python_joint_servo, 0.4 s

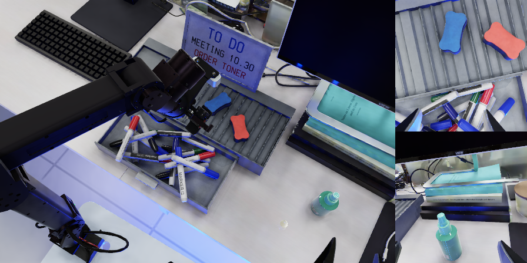R joints 12 1 1 -2 1 10, 241 -256 165, 98 19 -7, 18 -97 -17, 88. L joints -24 85 80 -54 -6 -7, 352 171 186, 43 -12 -89, -26 -97 0, 55. Camera 25 -26 867, 38 21 -90, 48 -88 0
right.servo_j([0.206, 0.010, 0.020, -0.033, 0.026, 0.171])
right.gripper.move(0.088)
left.servo_j([-0.419, 1.491, 1.394, -0.945, -0.107, -0.120])
left.gripper.move(0.055)

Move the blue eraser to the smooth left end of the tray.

left.servo_j([-0.353, 1.723, 1.581, -0.972, -0.022, 0.041])
left.gripper.move(0.054)
